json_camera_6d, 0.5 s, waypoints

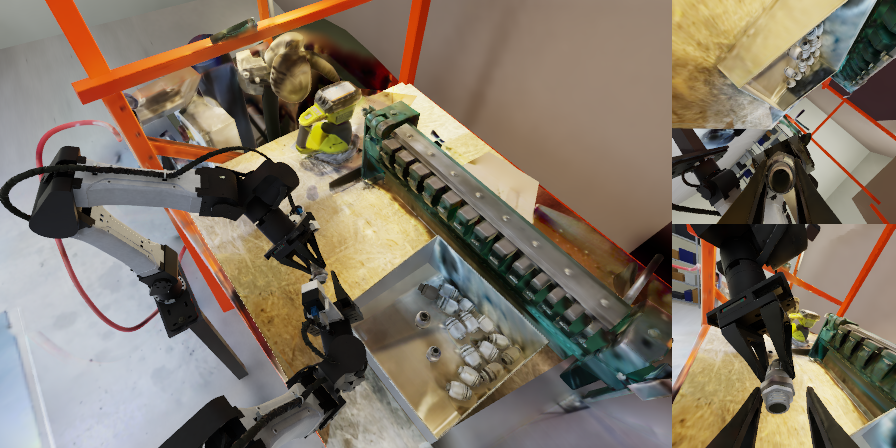R -24 110 731, -24 -81 54, 92 -37 -14, 42. L -39 85 750, 68 72 15, 70 -55 -46, 25. Camera 875, 1 -56 -83
{"right": {"position": [-0.024, 0.110, 0.731], "rotation": [-0.309, -0.466, -0.829, 0.921, -0.365, -0.137], "gripper": 0.042}, "left": {"position": [-0.039, 0.085, 0.750], "rotation": [0.244, -0.416, 0.876, 0.695, -0.554, -0.457], "gripper": 0.025}}

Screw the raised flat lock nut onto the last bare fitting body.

{"right": {"position": [-0.025, 0.112, 0.733], "rotation": [-0.299, -0.473, -0.829, 0.922, -0.367, -0.123], "gripper": 0.043}, "left": {"position": [-0.040, 0.085, 0.750], "rotation": [0.246, -0.414, 0.876, 0.696, -0.554, -0.457], "gripper": 0.000}}
